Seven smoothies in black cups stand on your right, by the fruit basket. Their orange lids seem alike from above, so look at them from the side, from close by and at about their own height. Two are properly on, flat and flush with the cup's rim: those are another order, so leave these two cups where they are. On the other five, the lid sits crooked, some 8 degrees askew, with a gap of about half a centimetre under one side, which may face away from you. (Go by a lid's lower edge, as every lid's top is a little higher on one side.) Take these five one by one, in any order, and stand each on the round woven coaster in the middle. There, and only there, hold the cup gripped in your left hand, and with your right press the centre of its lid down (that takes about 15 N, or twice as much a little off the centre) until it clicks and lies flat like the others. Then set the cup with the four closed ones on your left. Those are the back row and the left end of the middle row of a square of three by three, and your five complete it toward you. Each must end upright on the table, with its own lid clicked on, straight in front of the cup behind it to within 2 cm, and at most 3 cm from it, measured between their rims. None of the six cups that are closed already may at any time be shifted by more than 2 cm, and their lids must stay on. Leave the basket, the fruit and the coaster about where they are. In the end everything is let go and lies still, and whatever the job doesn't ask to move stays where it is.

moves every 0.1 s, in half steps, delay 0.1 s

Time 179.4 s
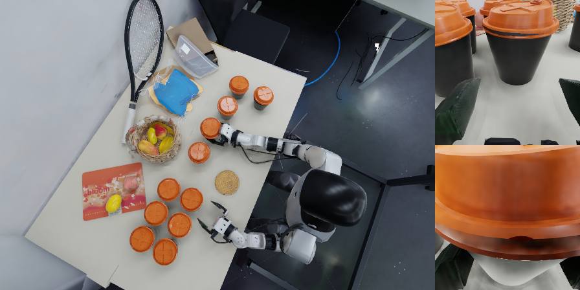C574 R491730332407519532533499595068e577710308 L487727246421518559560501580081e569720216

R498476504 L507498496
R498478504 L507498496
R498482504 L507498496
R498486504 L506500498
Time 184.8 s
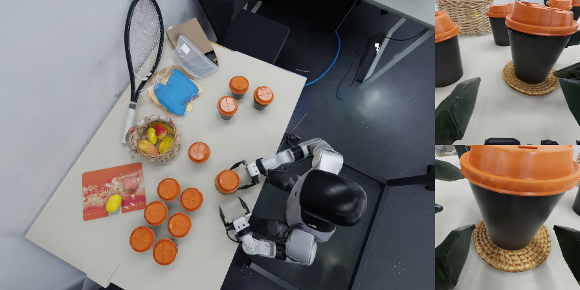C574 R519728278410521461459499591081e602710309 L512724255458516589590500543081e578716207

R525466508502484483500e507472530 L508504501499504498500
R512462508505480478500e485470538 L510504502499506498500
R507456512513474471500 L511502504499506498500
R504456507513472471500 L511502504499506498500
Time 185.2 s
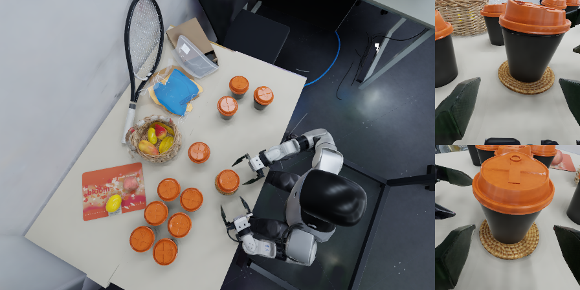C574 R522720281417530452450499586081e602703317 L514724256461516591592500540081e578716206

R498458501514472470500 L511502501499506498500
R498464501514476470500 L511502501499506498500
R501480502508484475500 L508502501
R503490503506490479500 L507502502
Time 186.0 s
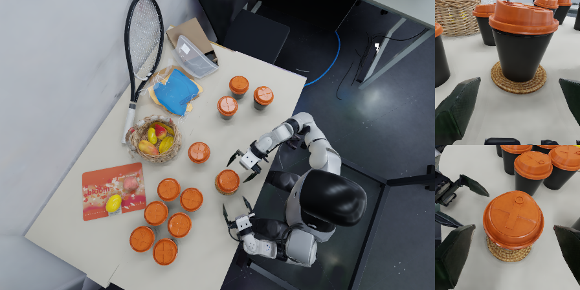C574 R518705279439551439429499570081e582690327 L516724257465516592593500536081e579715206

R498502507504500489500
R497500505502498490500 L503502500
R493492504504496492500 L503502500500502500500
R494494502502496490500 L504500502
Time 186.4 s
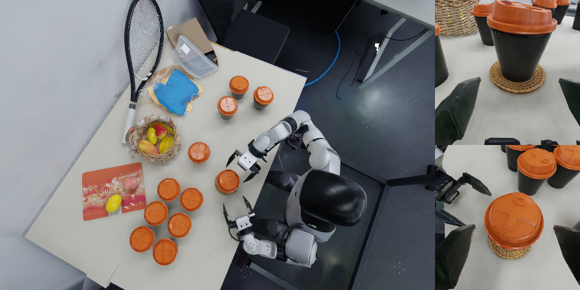C574 R518704279443555439427499568081e578687328 L516724257465516592594500535081e579715205

R494494502502498490500 L504502499
R497500505501500492500
R499504506501502494500
R499506506
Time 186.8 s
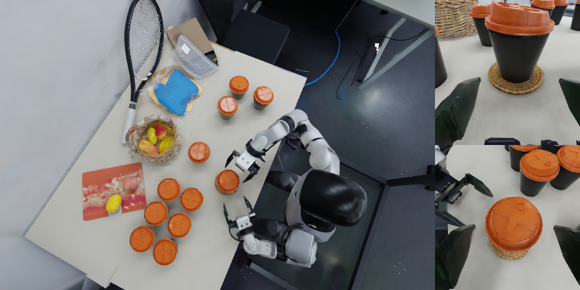C574 R517702279447558438424500566081e575685328 L517724257466516593594500534081e579715205

R498504507
R498502507
R498502507
R498502507
R498500504
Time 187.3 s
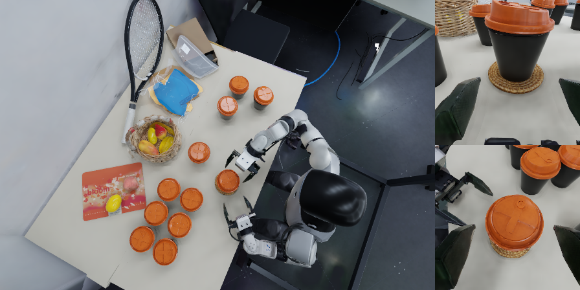C574 R517703279447559439425501566081e575685328 L517724257466516593594500534081e579715205

hold
hold
hold
hold
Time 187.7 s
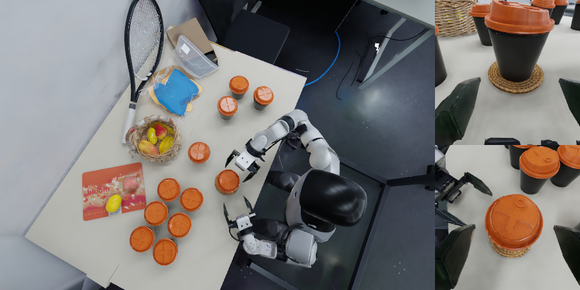C574 R517703279447559439425502566081e575685328 L517724257466516593594500534081e579715206

R496500498500500500460 L494510521
R493502495500500500460 L488522541
R491502492500500500460 L480526564
R491504489500500500460 L478522573
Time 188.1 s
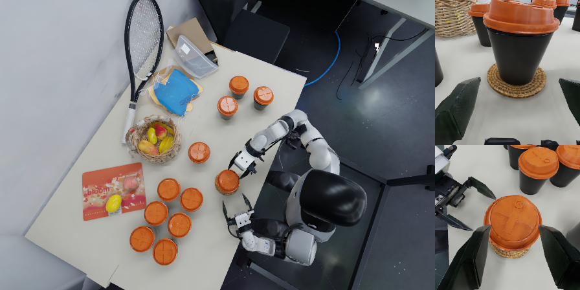C574 R517703279447559439425502567042e574685327 L515725261466515593594499535081e577716207

R491504489500500500464 L478514573
R489506491501500502481 L481512568
R488506489 L485510557
R487508487 L487506550
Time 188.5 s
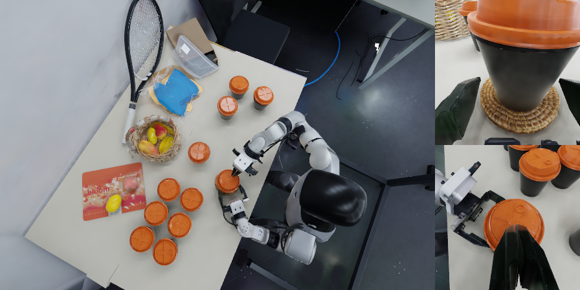C574 R515703277447558438426503567000e572686326 L511727272466515593594500535081e571719213

R487510487 L491504536
R487512490 L493502529
R488510492 L497500518
R491510492 L499498511
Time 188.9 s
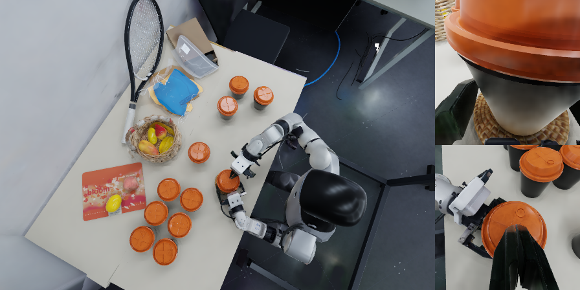C574 R514705276447559439426503567000e571688325 L509728277466517592594500535081e569720216

R492510494 L501498504498502501478
R493510495 L501496504498502501478
R497510497 L501496502498502501487
R499510496 L501496502498502501491
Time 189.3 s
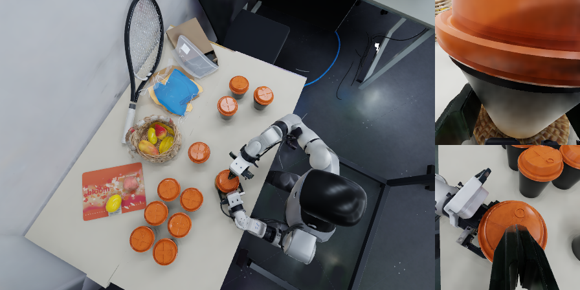C574 R512707275446559439426502567000e570688325 L509728278466517592594499535069e568720217

R499516496 L501498502500502503491
R499522496 L500498503500500503491
R502530499
R504532502
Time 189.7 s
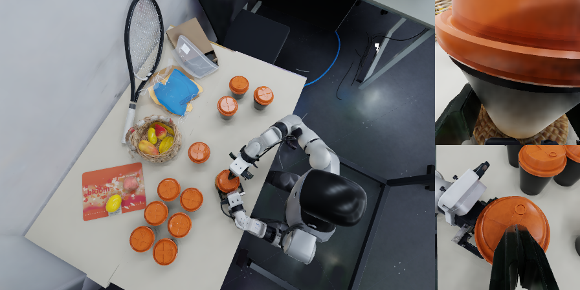C574 R512710275446558439426502567000e571690325 L510728278467517593594499534069e568720217

R508536506
R515544511506498495500
R516546513506500492500
R518550516508500491500
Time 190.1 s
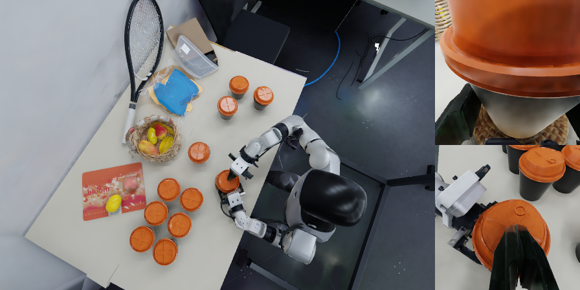C574 R512710275444552436425500566000e574691325 L510728278467517593594500534069e568720217

R517548517509502489500
R517548514510502487500
R513532510510504484500
R507512502508502485500
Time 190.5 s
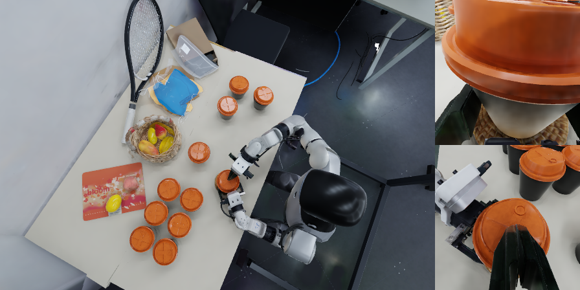C574 R512711275443551436424498565000e575692325 L510728278467517593594500534069e568720217

R505494496508502485500
R502482493505502488500
R502484496504502492500
R510478502
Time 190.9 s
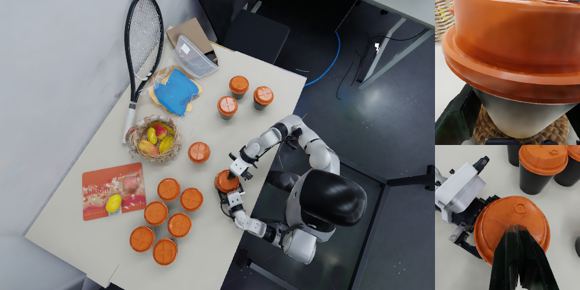C574 R512711275446559439426501567000e572690325 L509728278466517592594501534069e568720217

R515476508
R518474509
R518478506
R517482504
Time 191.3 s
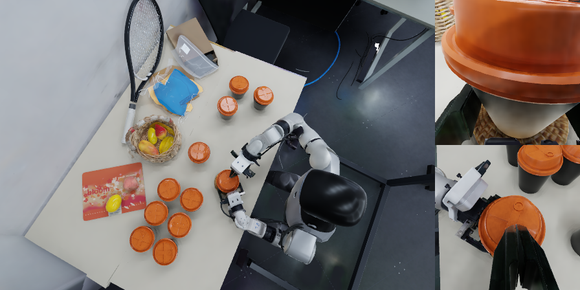C574 R514707277446559440426501568000e572688326 L509728278466517592594501534069e568720217

R514484504
R511486504
R511488504
R511488504
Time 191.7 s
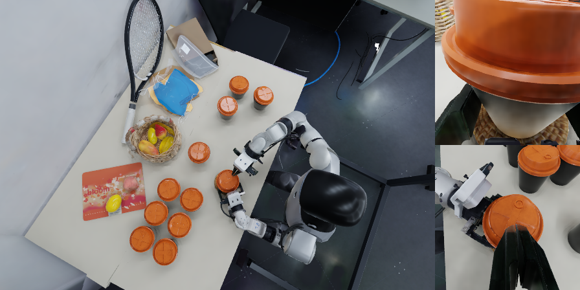C574 R516705279446559440426501567000e574687327 L509728278466517592594501534069e568720217

R508492501
R504496499
R503498497
hold
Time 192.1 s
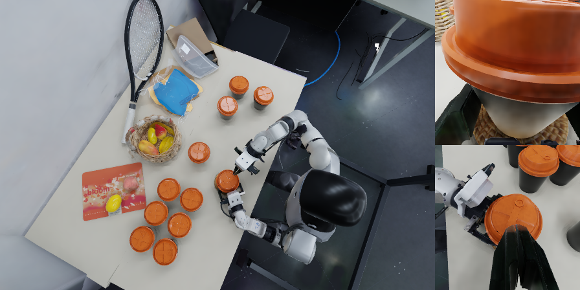C574 R517704279446559440426501567000e576686328 L509728278466517592594501534069e568720217

hold
R513500513498500501540 L502490499
R525498526498502501540 L502480499
R536500546497510505540 L496480485500498500490
R541498555495516509540 L490484472499494498490
R529494541495512509538 L490490472499494498490
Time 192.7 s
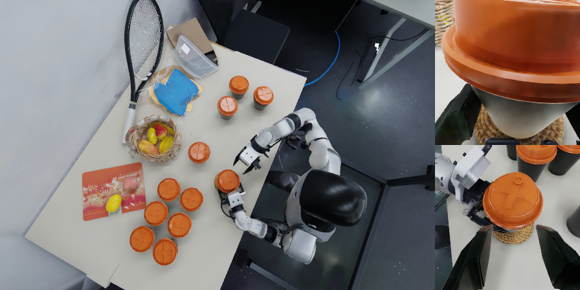C574 R523706285445559441429504571051e584685329 L509725277466517592594501535069e568720216

R523490540496514514523 L485494460502490499490
R527496551496520517508 L480496449502488499490
R532504557497524513500 L479498444502488499490
R524494553500522518500 L476496437501486502490
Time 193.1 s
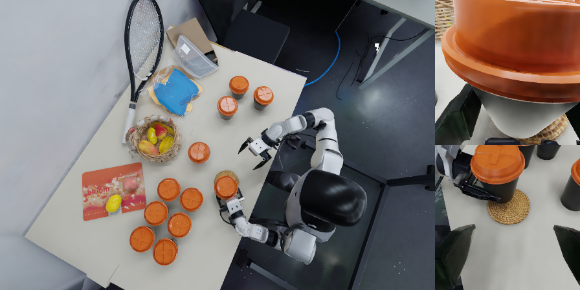C574 R530709294437556446438507578081e600685328 L507724270460517590592500540069e570720214

R522494555501522520500 L473498427500482500490
R526502559500524516500 L467498420500480500490
R526500559501524517500 L466498419501480502490
R529504559502524514500 L466500416501480502490
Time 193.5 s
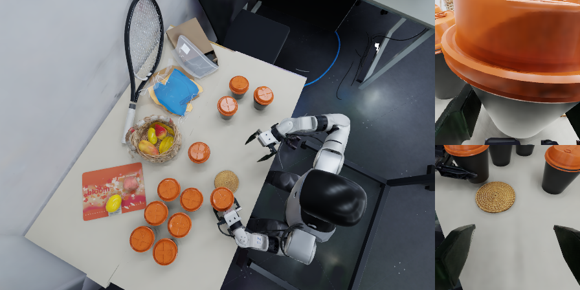C574 R536710303426550455450505587081e614686323 L502724258452517586587500549069e571719211

R530510561502526514500 L465504412500480500490
R519506541502516509500 L476502440500486500490
R522508542502516509500 L474500438500486500490
R530514545501518507500 L471500431502484499490
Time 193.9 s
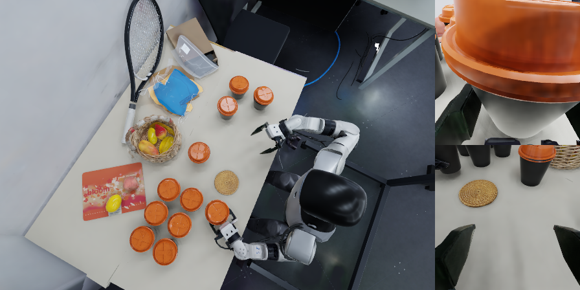C574 R541711312417544465462503593081e622689315 L498724247444517581582500557069e570718208

R537520557499524508500 L462502414500480500490
R525512539502516506500 L473500439500484500490
R526512541502516506500 L472500438500484500490
R534518547499520506500 L466500432500482500490
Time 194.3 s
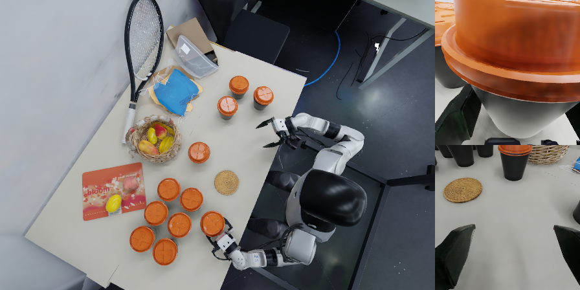C574 R546714320412540475473502596081e626690310 L493725236437517576577500564069e569718206

R540522558498524507500 L460500421500480500490
R541522562499526508500 L460498421500480500490
R542524566501528510500 L460498421500480500490
R540522558501524507500 L466498432501482502490
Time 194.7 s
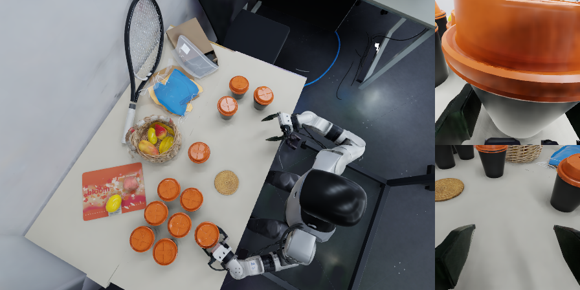C574 R551716330407534488488502599081e628693305 L487725225430517570571499571069e565717204

R539522559501524507500 L465500433501482502490
R540520563501524507500 L462498430501482502490
R531518547501518504500 L469496445498486501490
R532518544503518503500 L475496448500486500490
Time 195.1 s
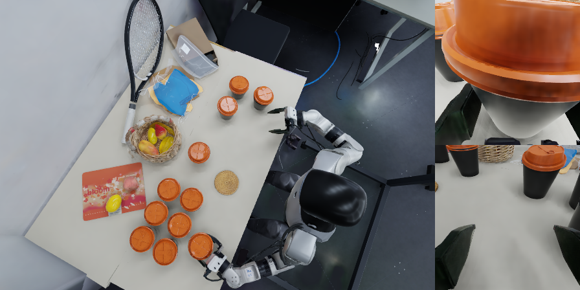C574 R558720340404529502503502600081e627696302 L482726216425517563564499577069e561717202

R530518545502518506500 L472496448500486500490
R534518553501522507500 L467494442500484503490
R534520550501520504500 L467496442500484503490
R532518544503518503500 L472498448500486503490
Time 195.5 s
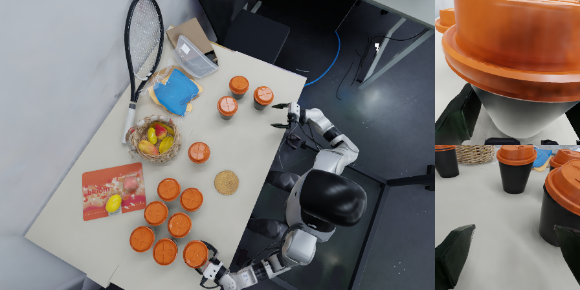C574 R562722349404524513514502599081e625699302 L477726209421517558559499581069e557716200

R528516539503516503500 L473496449498488501490
R525514534503514503500 L478498455498488501490
R523514530501512502500 L478498458498488501490
R517510517500508500500 L486498470498492501490
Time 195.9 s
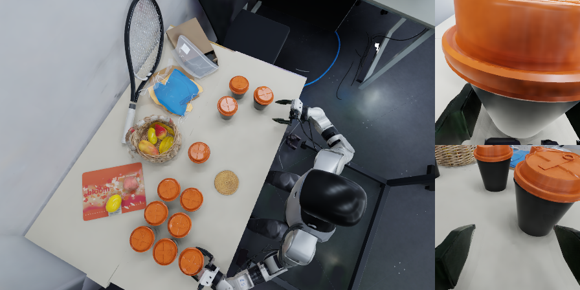C574 R566725356405520523524502597081e623701303 L473727203418517554555498584069e553714199

R516510516500506500500 L489502475497494503490
R514508514503506500500 L493506480
R513508513502506499500 L493504482
R511506509502504499500 L494504484
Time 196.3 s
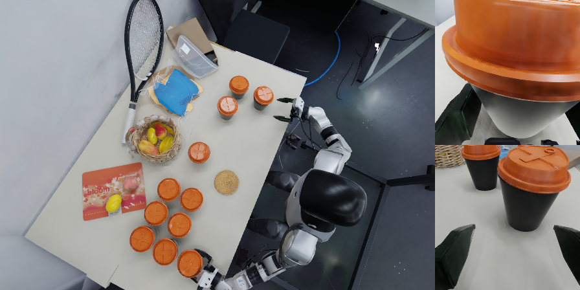C574 R568726359406519528529502596081e621702304 L472729201417517553553498585069e552714199

R511506509502504499500 L496504485
R511506509 L496502485
R511506509502504499500 L496500485
R511508509502504499500 L497500487
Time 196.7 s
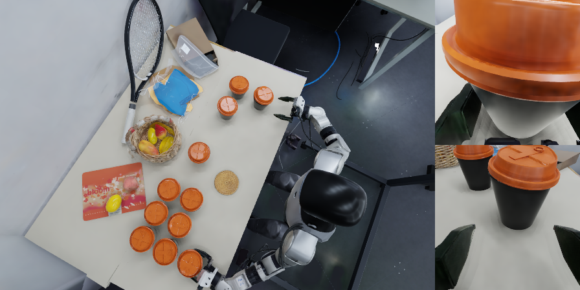C574 R569727361407518531532502595081e620703304 L472730201416516552553498585069e551714199

R509504508 L497500487
R507504502 L497500487
R503502497 L497500487
L497500487
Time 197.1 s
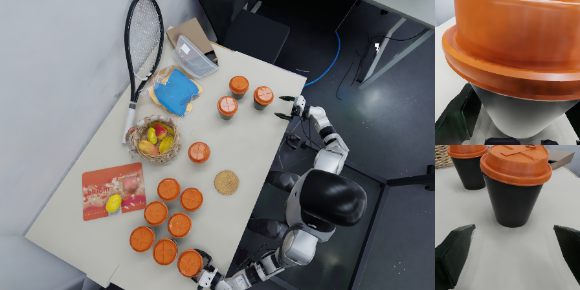C574 R570727363407517533534502594081e619703305 L472730201416515553553499585069e551714199

L497500487
L498498488
L499500493
L499500496
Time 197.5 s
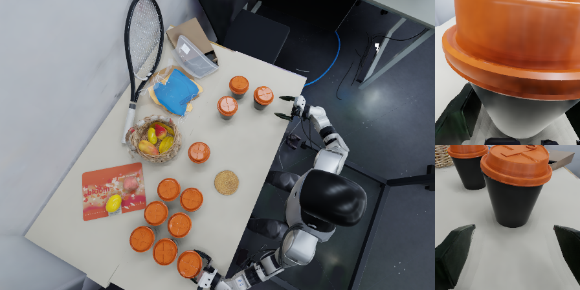C574 R570727363407517533534502594081e619703305 L472730200416516552552499585069e550714199

hold
hold
hold
hold
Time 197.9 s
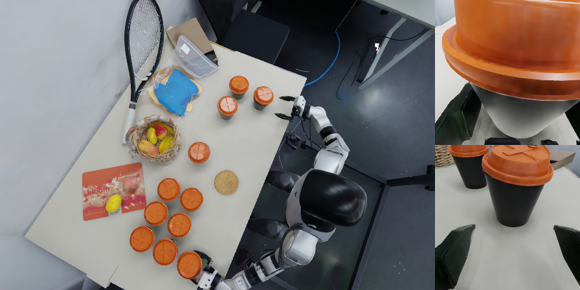C574 R570727363407518532533501594081e619703305 L472730200416516551552499585069e550713199

hold
R481510511 L500500500500500500514
R463520521 L500500500500500500513
R443524529 L506500498500500500510
R436524530 L509498495
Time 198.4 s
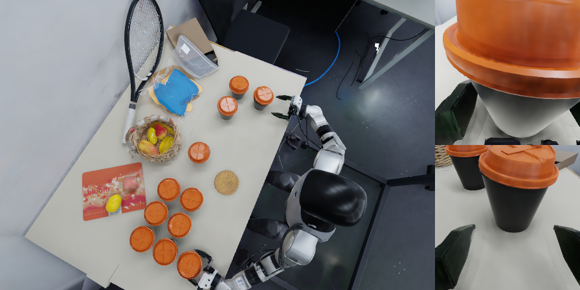C574 R566728365407517532532501595081e616704307 L472731199416517551552499586080e551713199

R435518525 L518496490
R440512522 L524496491
R452508517 L530492486
R458506515 L531490484
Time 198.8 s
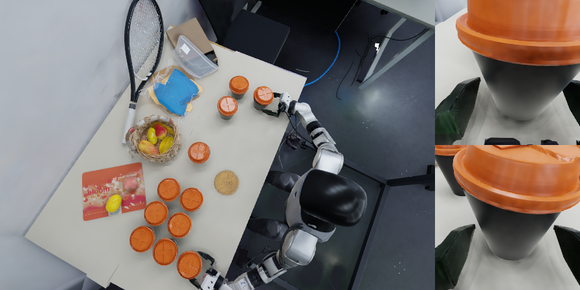C574 R555730369407518532533501594081e608705312 L475731197416519551552500586081e553714198

R466506510 L533488483
R474504506 L531488484
R484502503 L528488487
R490500501 L527488488
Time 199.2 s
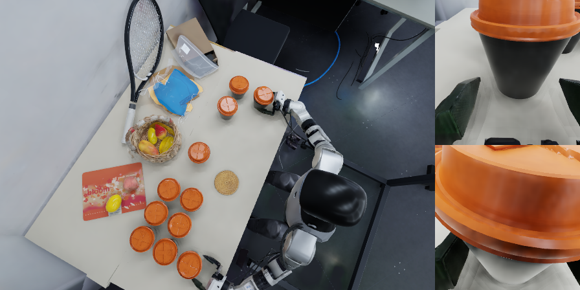C574 R550731371407519532533501594081e604705315 L480730194416519551552500586081e557714196

R494500499498500501478 L524488488
R494498499498500501478 L522488489
R496498498498500501487 L521488491
R499498498498500501491 L521490491
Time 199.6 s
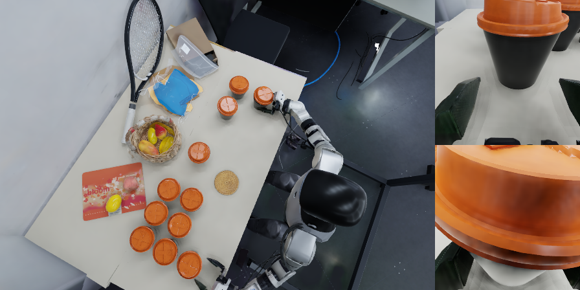C574 R550731371407519533533501594069e604705315 L484729191416518551552500586081e560713195

R499492498500498503491 L518490490
R499486498500500503491 L516490492
R499480498 L513492494
R496474501 L510494497
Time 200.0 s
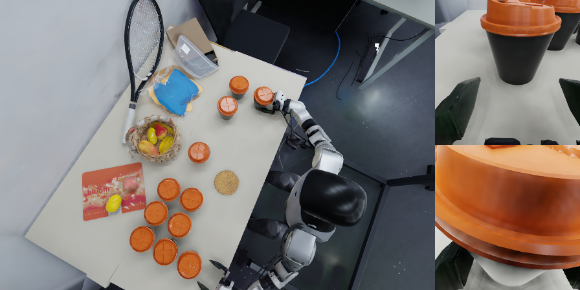C574 R550731371407520532533501594069e605705314 L487728190416518551552500585081e562713195

R494472502 L507494496
R497472505 L507494496
R498472504 L507494496
R498476504 L506496498
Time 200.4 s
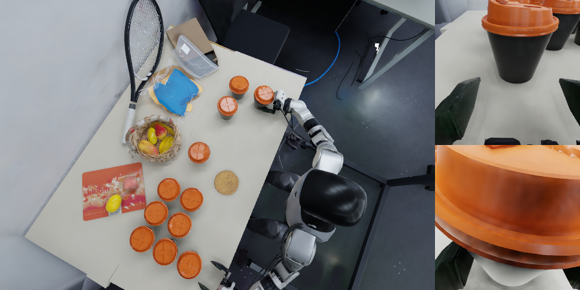C574 R550728370407520532533501594069e607705314 L488728189416517551552500585081e563713195

R497482503 L506496498
R497488505 L504496499
R498490504 L504496499
R499492506 L504496499
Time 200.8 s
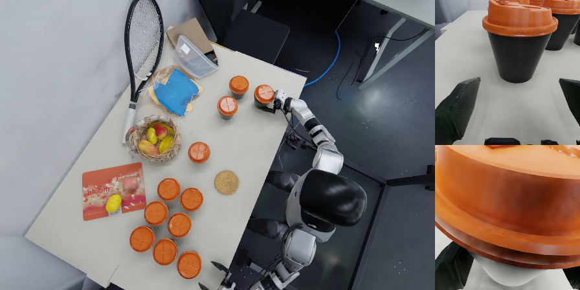C574 R550727370407520532533501594069e608704314 L488727189416517551552500585081e563713195

R498490504 L504498499
R498492504
R500494503
R498496501
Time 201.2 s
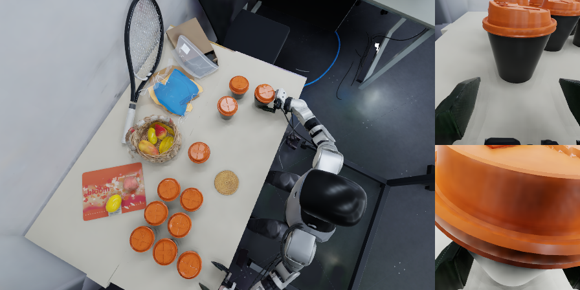C574 R550726371407519533533501594069e608704314 L488727189416516551552499586081e563713195

hold
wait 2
R493500482500496500490 L504498507500502500500
R485500466500492500490 L507498515500504500500
R474500438500486500490 L512498524500508500500
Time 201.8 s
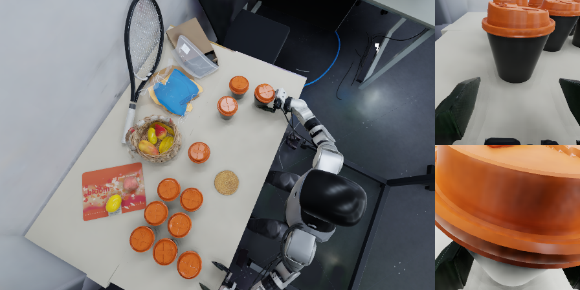C574 R549725370407518532533501594069e608704313 L489727189416516551552500585081e564713195

R467504423499482498490 L513500531502510499500
R474504441499486498490 L509500524502508499500
R473502439497486500490 L509500524502508499500
R472506432497486500490 L511500525500508500500
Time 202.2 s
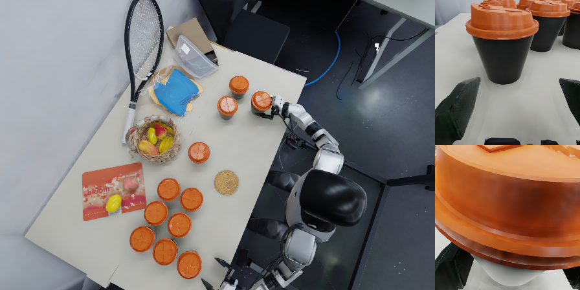C574 R545725360405517525525500597069e611706310 L491727193418516555556500583081e566713196

R469506419497484500490 L514500530499508498500
R466504419499482498490 L514500533499510498500
R466506416500482497490 L514500535502512499500
R465506412500480497490 L515500537502512499500
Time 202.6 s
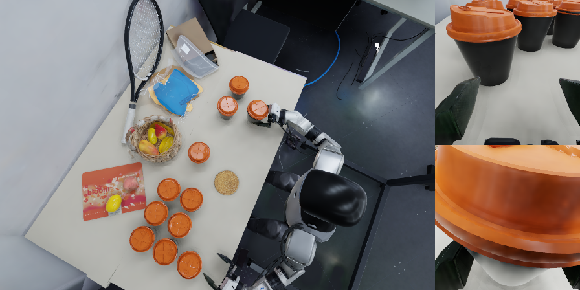C574 R540724349403517516517502599069e614706306 L493726198421516559560500580081e569714197

R467506410500480497490 L518500540502512499500
R467506410500480497490 L519500541500514500500
R467508410500482497490 L519500544500514500500
R466508409499482498490 L519500544500514500500
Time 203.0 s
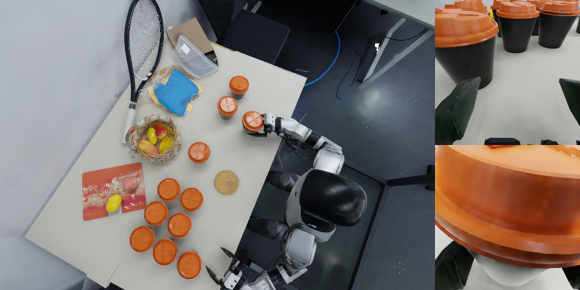C574 R534724335402517506506501600069e615707304 L496726204425516564565500576081e571714198

R467508408499482498490 L518500547499514498500
R468508409497480497490 L517500546499514498500
R467506408500480497490 L517502546499514498500
R466504409500480497490 L517504546499514498500
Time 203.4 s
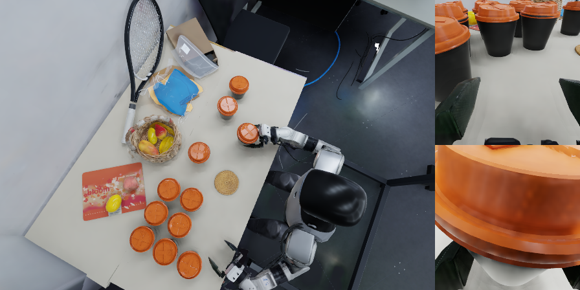C574 R528724321402517496496501600069e614709302 L499725211430515570571500571081e574714200

R466504406499480498490 L519506544497514497500
R466504406499480498490 L519506544497514497500
R467504405499480498490 L516504544499514496500
R467504405500480500490 L516504544500514497500
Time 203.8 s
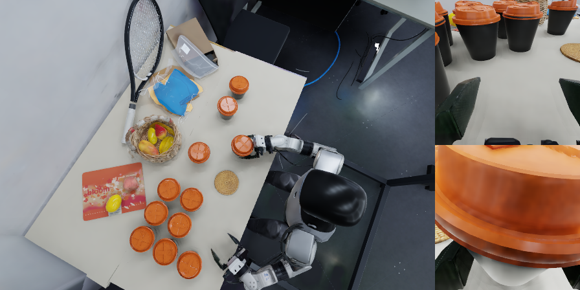C574 R522724308403518486486501599069e611711301 L502725218435515575576500565081e576715201

R467502405500480500490 L515504542499514498500
R467502405499480498490 L515506540499512498500
R469502403499480498490 L515504540499512498500
R469504403499480498490e464518475 L515506540499512498500
